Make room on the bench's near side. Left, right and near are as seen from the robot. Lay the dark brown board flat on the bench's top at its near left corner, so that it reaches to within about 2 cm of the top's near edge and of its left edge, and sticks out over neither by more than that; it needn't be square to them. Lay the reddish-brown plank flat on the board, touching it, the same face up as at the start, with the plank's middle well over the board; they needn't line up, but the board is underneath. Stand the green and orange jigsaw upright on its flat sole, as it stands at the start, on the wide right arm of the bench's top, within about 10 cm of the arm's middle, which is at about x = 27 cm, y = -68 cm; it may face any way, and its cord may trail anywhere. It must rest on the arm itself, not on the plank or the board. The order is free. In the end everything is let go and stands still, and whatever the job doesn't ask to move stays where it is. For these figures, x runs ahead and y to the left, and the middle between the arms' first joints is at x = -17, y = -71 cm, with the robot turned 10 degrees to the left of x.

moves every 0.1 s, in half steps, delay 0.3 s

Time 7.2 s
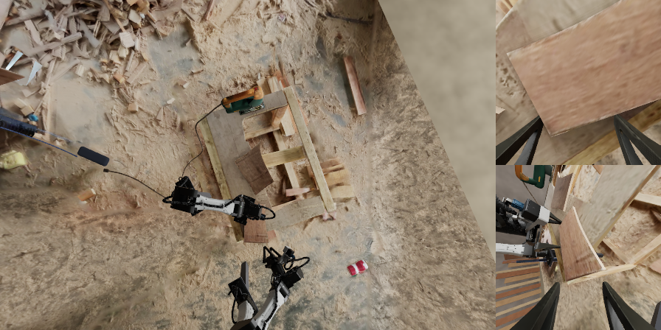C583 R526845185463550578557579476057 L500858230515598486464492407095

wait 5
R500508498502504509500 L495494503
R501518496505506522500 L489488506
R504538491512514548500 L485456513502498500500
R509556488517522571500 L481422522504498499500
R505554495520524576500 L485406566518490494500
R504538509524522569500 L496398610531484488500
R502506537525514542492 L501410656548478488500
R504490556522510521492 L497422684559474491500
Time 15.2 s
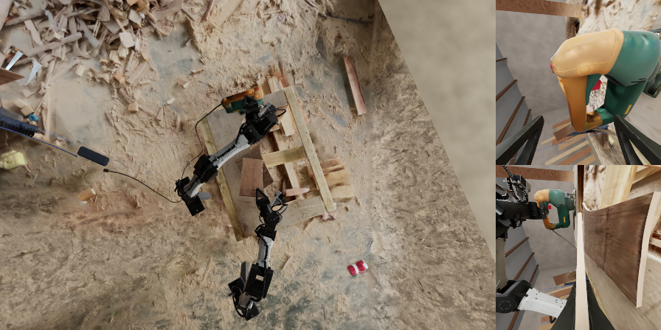C583 R512840266466521592507598480009 L498807366465533588510594468095

R500534539492506500492
R500524527494504499492
R499518514492504498518
R500520508486504497518
R499522506482502496517
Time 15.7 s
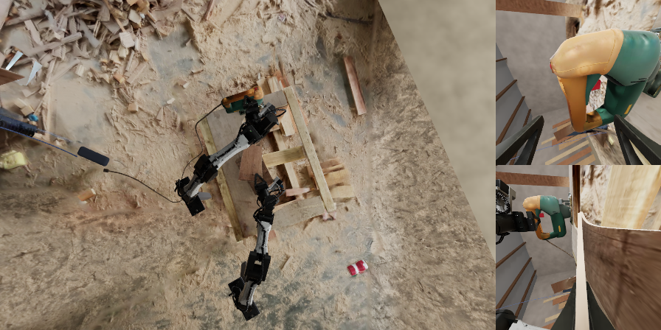C583 R512845280469524592506597477009 L498807366465533588510594468095

R498516508481500494500
R495514511476500489508
R494518511470500487507
R493526505462500486509
R493536496458498485506
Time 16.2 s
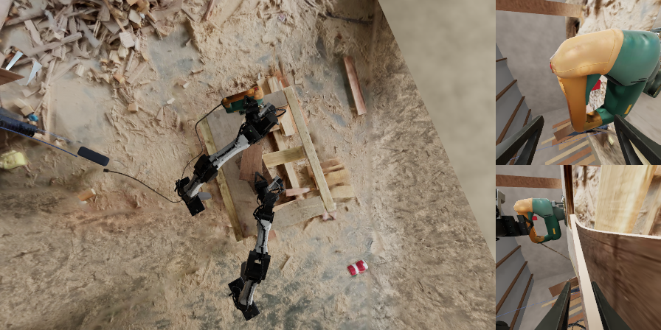C583 R512847281471532590507595469031 L498807366465533588510594468095

R499540475462498488500
R504540454469498491500
R509536439473498492500
R513516431479498493500
R517510422477500493500
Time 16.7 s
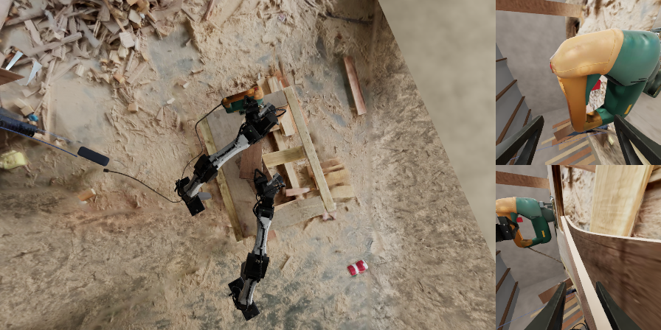C583 R512848282473547584512588455040 L498807366465533588510594468095

R523510415477500495500
R527508414477500495500
R530506412477500495500
R528490412480500496500
R526474409482500496500
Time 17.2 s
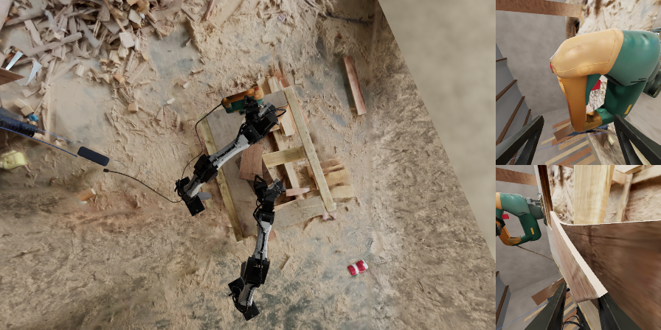C583 R513850272474554580515584448040 L498807366465533588510594468095

R520464420486500497500
R517456434493498496500
R507456457
R501464469
R497474477
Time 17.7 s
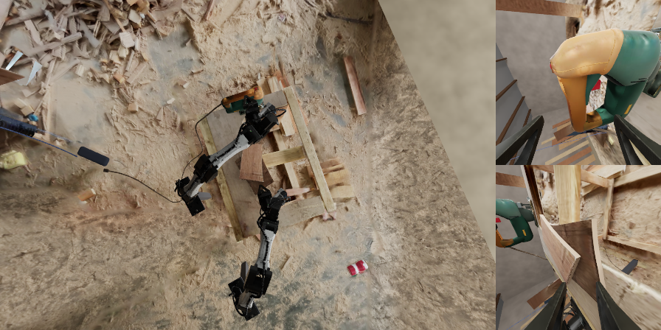C583 R519849260476561576515579441040 L498807366465533588510594468095

R497478477
R496476479
R496476479
R496474481
R496474481
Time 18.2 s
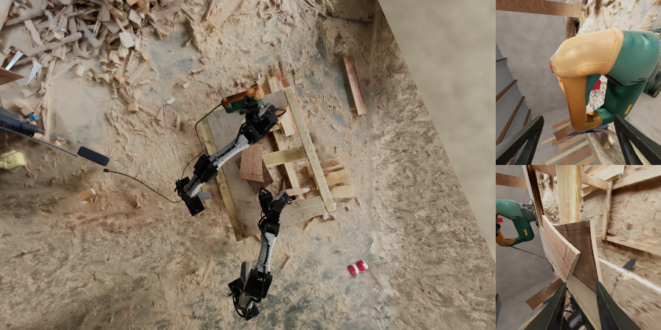C583 R519848258476561576516579441040 L498807366465533588510594468095

R496474481
R496474481
R496474481
R496474481
R498474483
R500480490
R499492494
R497504495
R497506495
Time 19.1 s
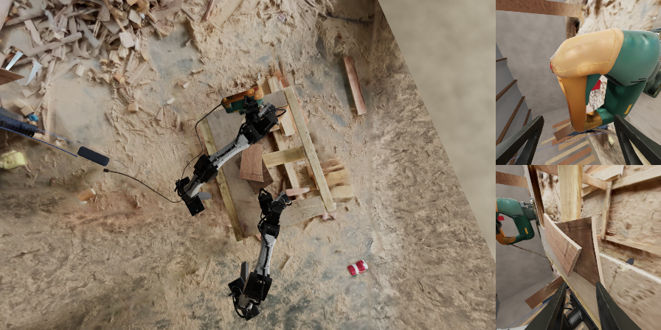C583 R519845257476561575517579441040 L498807366465533588510594468095

R497506497
R497504497
R497504497
R497504497
R497504497
R497504497
R497504497
R498504498
hold
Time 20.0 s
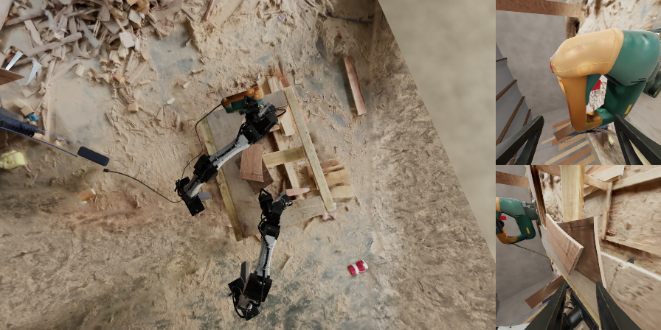C583 R519844256476561575518579441040 L498807366465533588510594468095

hold
hold
L494504511500504500500
L487508524500506500500
L478510542500510500500
L481504559500514498500
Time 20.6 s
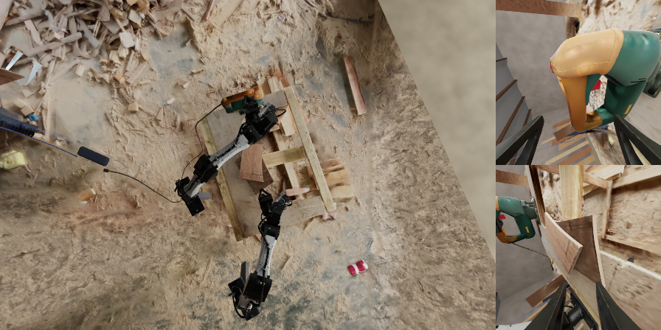C583 R519844256475561575517579441040 L498808366465533588510594468095

L490498563501514496500
L501496562501514494500
L512496546501514494500
L521504535501514496500
L525506524498514498482
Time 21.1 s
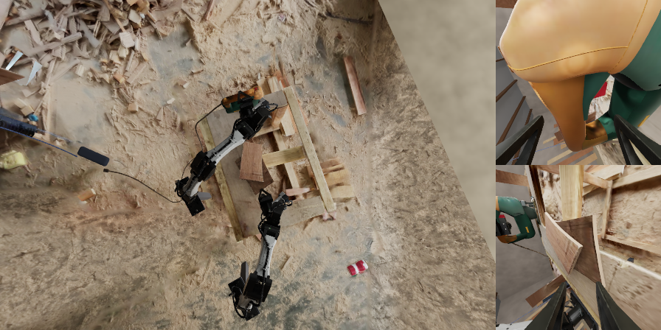C583 R519844256475561575517579441040 L489812375464533587509594468095

L527510516498512500482
L526514514496512501490
L524514511496510501500
L524514511496510501500
L524514511496510499500
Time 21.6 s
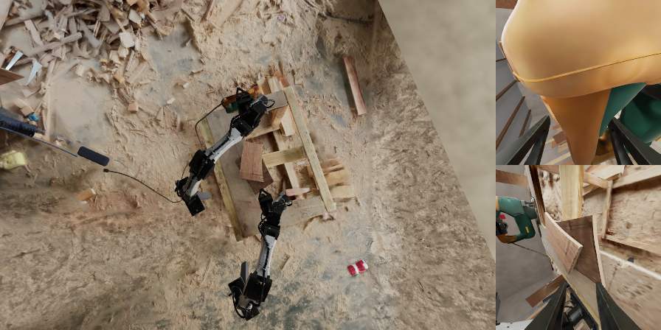C583 R519844256475561575517579441040 L489810378466532588510595469077

L524514511496510499460
L524514511496510499460
L524514511496510499460
L520504513500508500460
L518504512500506500460
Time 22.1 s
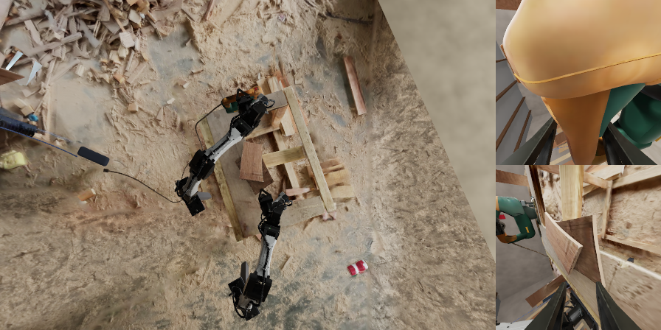C583 R519844256475561575517579441040 L490811378467533588509594468042

L516502510500506500460
L514502509
L514504509
L514504509
L514504509
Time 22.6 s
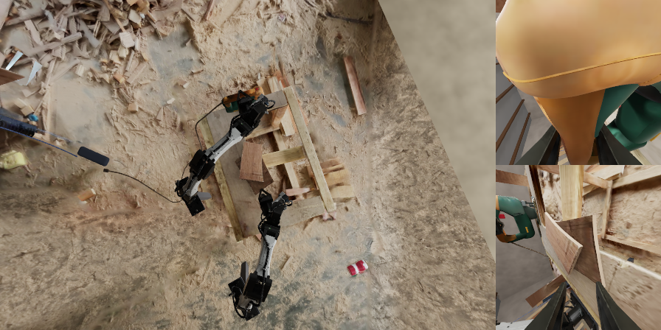C583 R519844256475561575517579441040 L490811378468534589509594468041

L514504509
L514504509
L514504509
L512504509
L512502509
L510504508
L510504508
R505484487499502494500 L503444507517496489490
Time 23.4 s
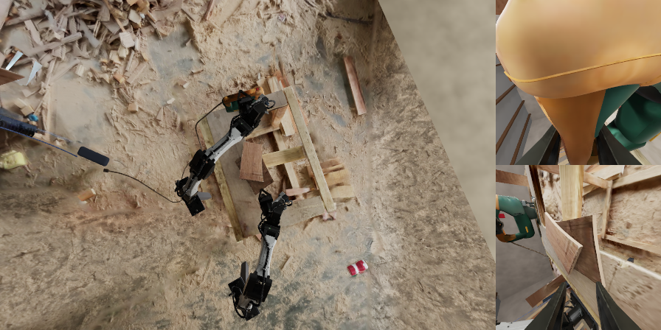C583 R519845256475562575518579441040 L491811379469534589508594467041

R510468474498504489500 L494386507531490478490
R523438442497508477500 L483334502546484467490
R536404418499512465500 L474284496559480456490
R560396376497514450500 L460236487573474446490
R577408345490516443500 L444188477586468435490
R586444324482516441500 L439178472586466435490
R587472316476516441500 L435170467586466435490
R579490317469514444500 L427150459586466435490
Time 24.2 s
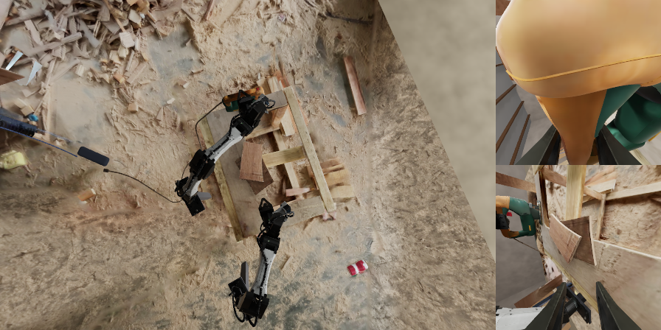C583 R522831241487565575527575440040 L491811379470534589508594467041

R571494315466510448500 L419134451586466433490
R564490313462508451500 L420128435586468433490
R558490310459506454500 L423126420587472431490
R551494306454504457500 L450150393583480430490
R545500303452504459500 L470166366581486430490
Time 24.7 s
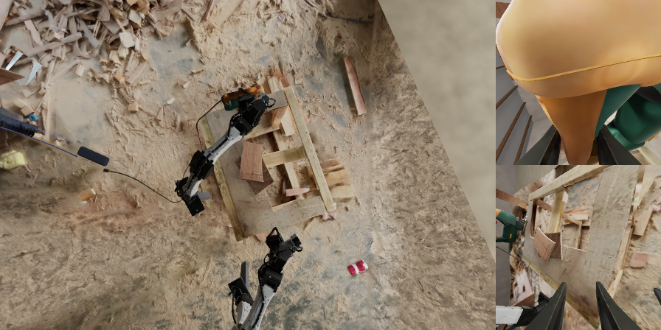C583 R538821202518573566544554428040 L491803379470534589506594466041

R536504316450502465500 L498170334579496427490
R529506330454500469500 L515168311579502421490
R519508375462498477500 L519166303578504417490
R512512410469496485500 L510168314575502410490
R504512454477494491500 L493178328570498405490
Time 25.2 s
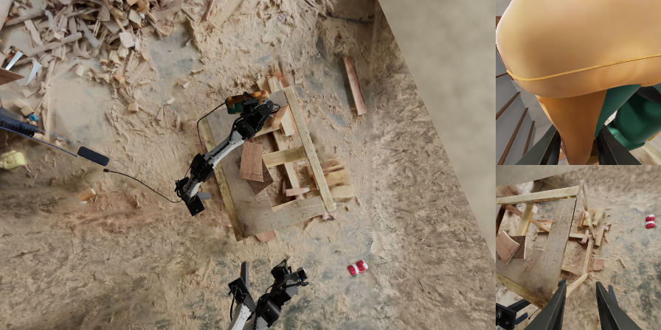C583 R549816166542577549549526417040 L502803366479536591498593462041

R501510478484494497500 L479190346562492403490
R501508488490498498500 L472200357556490402490
R502506490492500498500 L469206362552488401490
R504504491494502499500 L467208362547490400490
R504504491494504499500 L465210359543490399490
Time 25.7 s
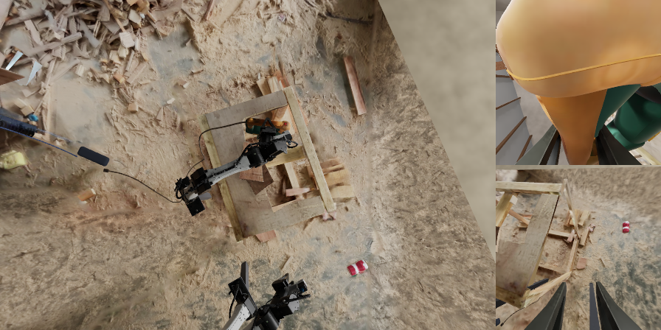C583 R550817156545579541553514416040 L527799335506536593489593464041

R504504491496504499500 L465212359537492398490
R506502493496504499500 L462212365531492394490
R506502493496504499500 L461212371528490393490
R506502493496504499500 L459212378522490392490
R506502493496504499500 L462212385516490391490
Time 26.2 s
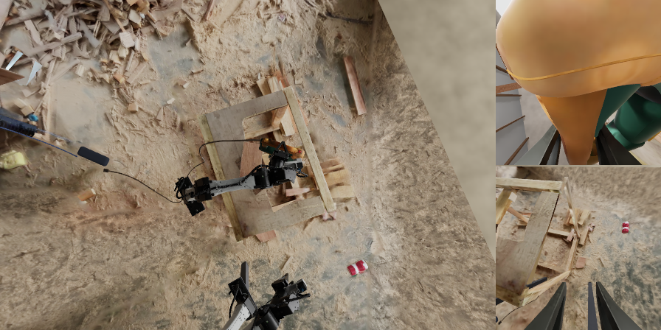C583 R550817156545579541554513417040 L543799306528536589481593468041

R506502493496504499500 L465212390512490390490
R506502493496504499500 L471212391506490389490
R503502495 L481216391500490387490
R503502497 L490226389496492389490
L494236388491494392490
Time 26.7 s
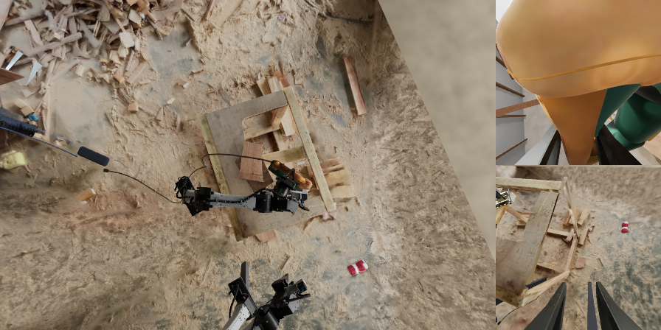C583 R550817155545580540553512416040 L553797275548536580476593473041

L490244395486496395490
L490240406482496396490
L482242435478490395490
L478242460474486394490
L470250496472480394490
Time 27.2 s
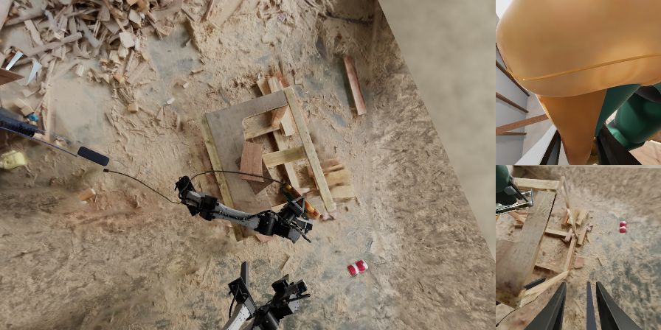C583 R550818155546580539552511416040 L565797245565533568474594479041

L468256515473474392490
L468254534471468389490
L467258540469466389490
L462258541469466391490
L462256541469466391490
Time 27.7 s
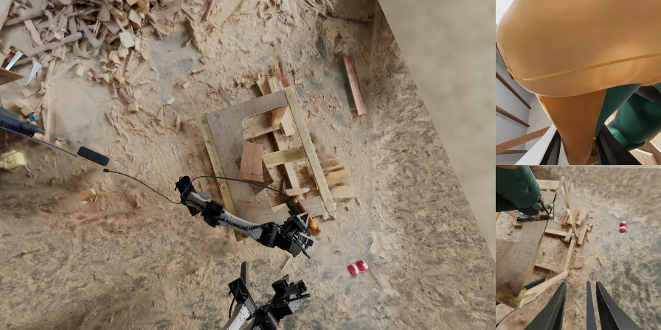C583 R550818155546580539552511416040 L569803233571534562470594482041

L472288533474470406490
L482314527479474420490
L494362517483480437490
L505410507488486454490
L505452503490492469490
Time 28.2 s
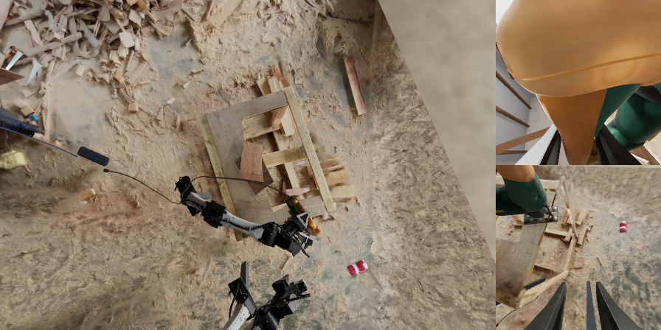C583 R550818155546580539552511416040 L570809233570535562469593482041

L509508496494498489490
L509506496495496487490
L509502498495496487490
L509502496495496487490
L509502496495496487490
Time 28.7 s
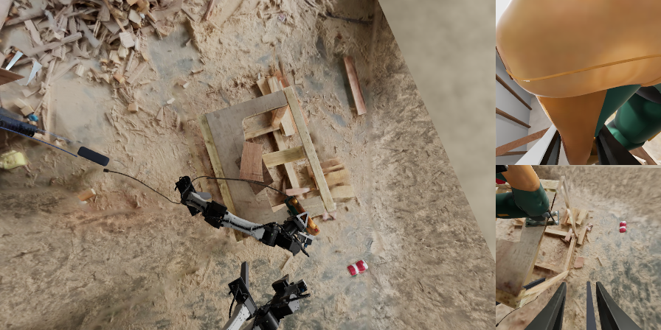C583 R550818155546580539552511416040 L570812233570536562467593483041

L509502496495496487490
L509502498495496487490
L509502498495496487490
L509502496495496487490
L502504502494498489490
L494506509492498488490
L491508512492498490490
L489508514493500492490
L495504511495500495490
L498502510
L500500508496502499540
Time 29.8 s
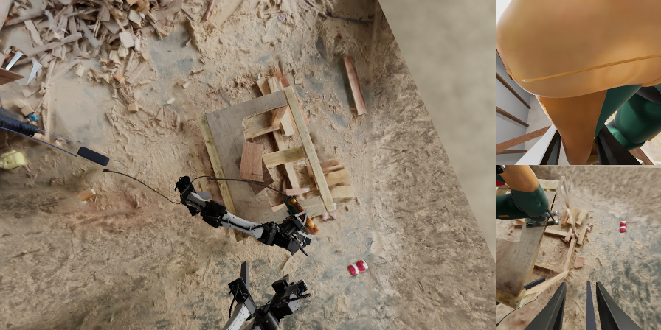C583 R550818155546580539552511416040 L569813233570535562470594481041

L501500506496502499540
L501500506498502500540
L497500503500502502513
L494500499500502502508
L494498499
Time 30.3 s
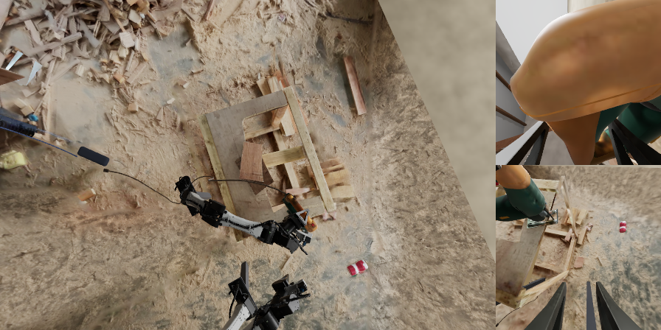C583 R550818155546580539552511416040 L569813235571534562473594479082

L486494491
L477490483
L454480465
L433468452
L407458439498500502500
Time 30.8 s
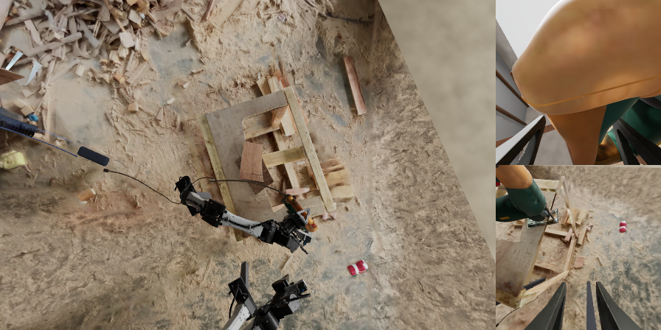C583 R550818155546580539552511415040 L569813235571534562473594479090

L392448440496496501500
L382454480478480497500
L376468522464464498500
L374478562446450496500
L369476584432440491500
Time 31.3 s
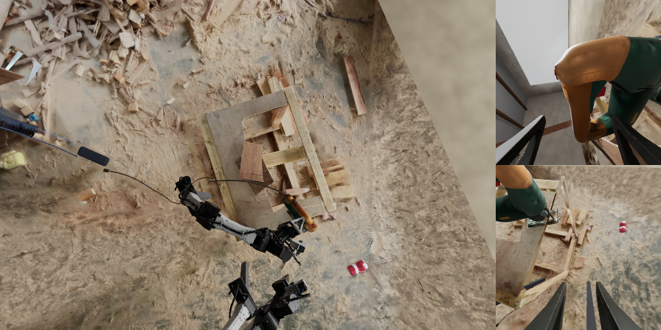C583 R550818155546580539552511415040 L558807222573536558473593475090

L370482596427434488500
L377488602425430488500
L389500605423424487500
L398512602424420490500
L407520605424412491500
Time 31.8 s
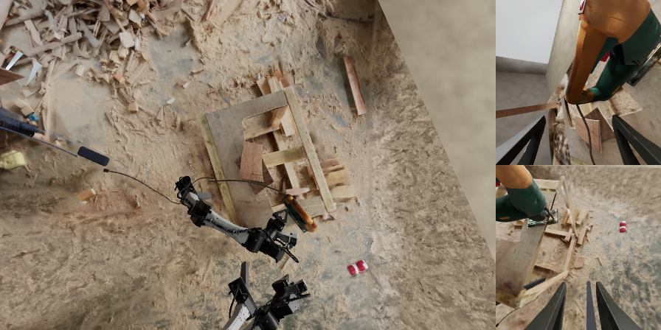C583 R550818155546580539552511415040 L543805232559553561491580440090

L413522606422404491500
L420524601426402492500
L426536592429404497500
L433550582432408501500
L441564573432412503500
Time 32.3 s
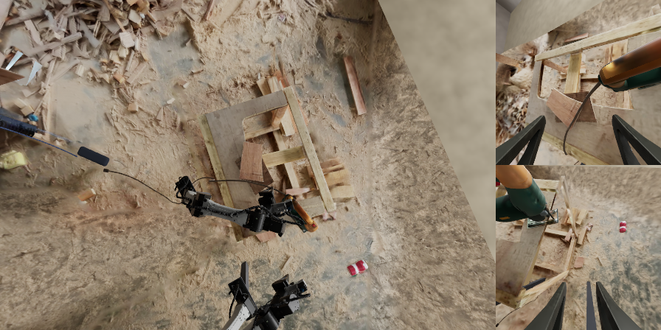C583 R550818155546580539552511415040 L532805258535576554545537419090

L442574567431414505500
L445576564431416505500
L452586543441430509500
L460598524450446512500
L466626497464468515500
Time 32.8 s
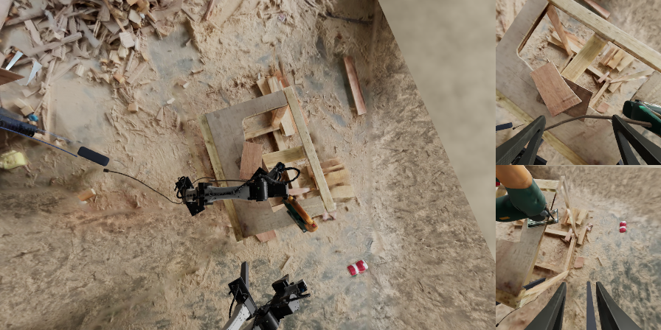C583 R550818155546580539552511415040 L526811279519592535587501450090

L475648482474482515500
L484634472484490507500
L494600472493494496500
L494564454496496491500
L486542433498496491500
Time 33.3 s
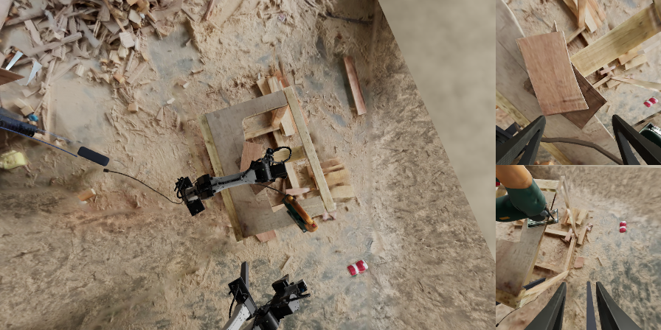C583 R550818155546580539552511415040 L520838284502598518596503471090

L477520407498498491500
L469512391
L463506398
L461504409498494502500
L462504432499494504500
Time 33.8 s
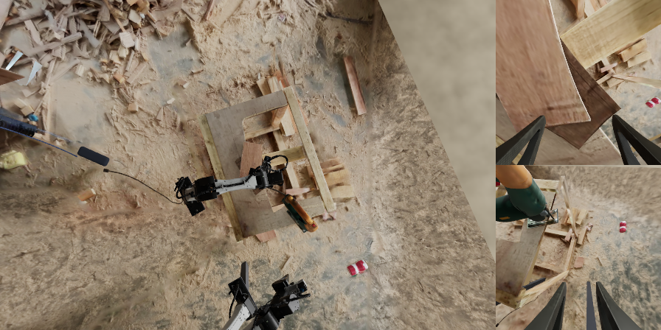C583 R550818155546580539552511415040 L519850274507598518596499471090

L460502448499494506500
L464496468501496506500
L467492481501496506500
L470492487501498506500
L468492489501498506500
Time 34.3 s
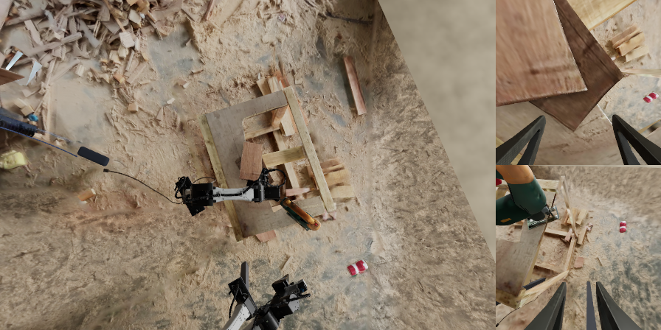C583 R550818155546580539552511415040 L517852262508598517596497472090

L468492489501498506500
L468492489500498508500
L468492489500500508500
L468492489500500508500
L468494489500500508500
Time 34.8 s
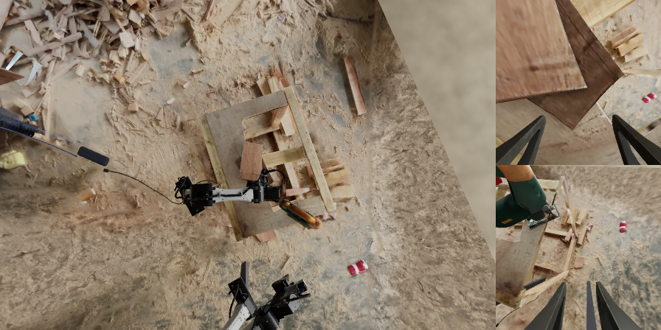C583 R550818155546580539552511415040 L517852262509598517596496473090

L468492489500500508500
L468494489500500508500
L468492489500500508500
L468492489500500508500
L468492489500500508500
L468494489500500508500
L468492489500500508500
L472494490500500508500
L474496488500500508500
L474498488500500508500
L472498488500500508500
L472498488500500508500
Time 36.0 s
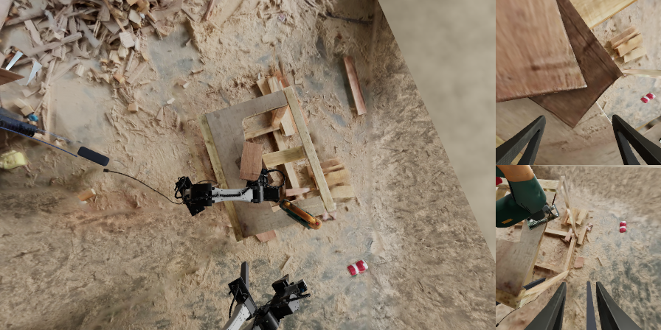C583 R550818155546580539552511415040 L517851262510598517596495474090

L474498490500500508500
L474498490500500508500
L474498490500500508500
L474498490500500508500
L467504493498500510500
L461514500495498513500
L454528494486500517500
L452536485477500520500
L455540480475500519500
L461538483478500516500
L472530496487502512500
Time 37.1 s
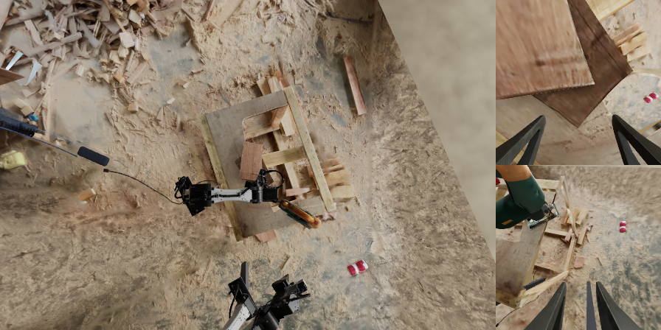C583 R550818155546580539552511415040 L514853261507599515596497474090

L482528508494502509500
L494524525501502504500
L498522536506502501500
L498524549510496502500
L497524559516492503500
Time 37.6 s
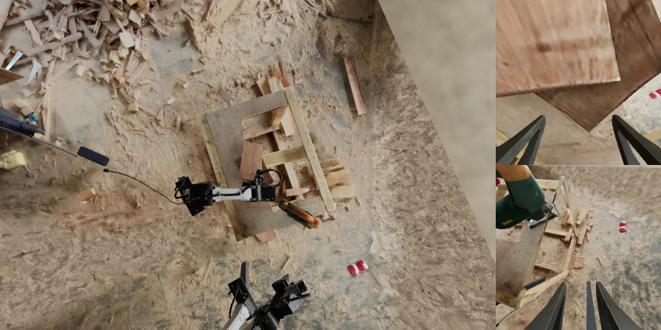C583 R550818155546580539552511415040 L510858260502600509597500475090

L491524576521482505500
L485526589525474508500
L474530599524470511500
L465536605521466515500
L456536607518466518500
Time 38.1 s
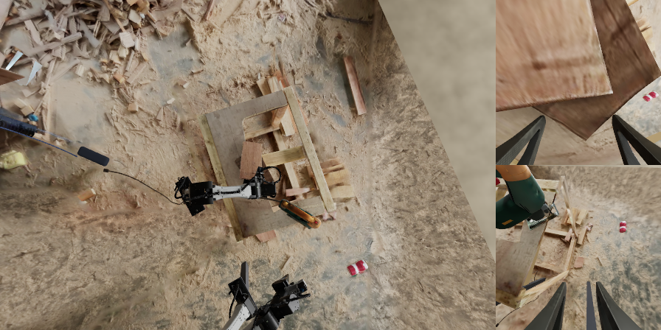C583 R550818155546580539552511415040 L513858265508599512597495478090

L450532614516466520500
L445536613516470522500
L442536604514474521500
L438534597513478523500
L433534592511482523500
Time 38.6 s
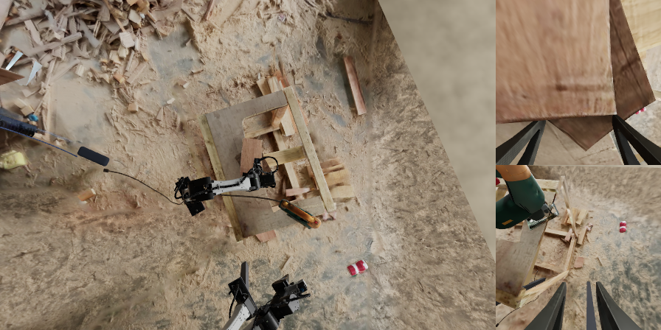C583 R550818155546580539552511415040 L512858277508599515600494493090

L430532587509486523500
L427530580507490522500
L424524575505494522500
L423526569504498521500
L411530579503500523500
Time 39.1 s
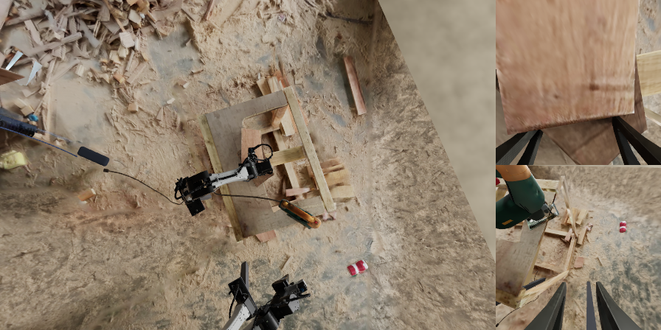C583 R550818155546580539552511415040 L506858293504598520600495507090

L405532588502500521500
L419536560501502523500
L427532535499508524500
L428534529498508526500
L424534530496504526500
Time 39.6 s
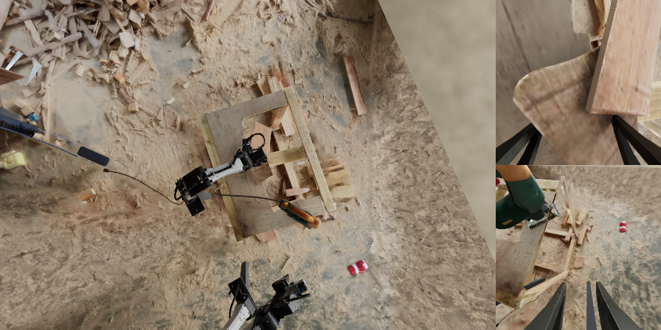C583 R550818155546580539552511415040 L500858304505597522599493509090

L425530526496502526500
L425528523496500526500
L424526520498500528500
L422524520498500528500
L420524521498500528500
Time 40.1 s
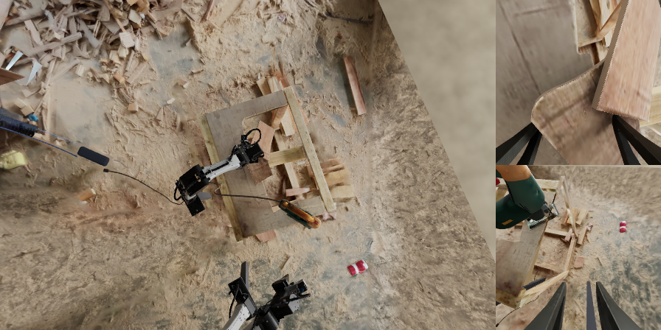C583 R550818155546580539552511415040 L498857307507597522600492504090

L418524521496500528500
L421524515496498528500
L426524510496498530500
L429524507497496530500
L430524503496496530500
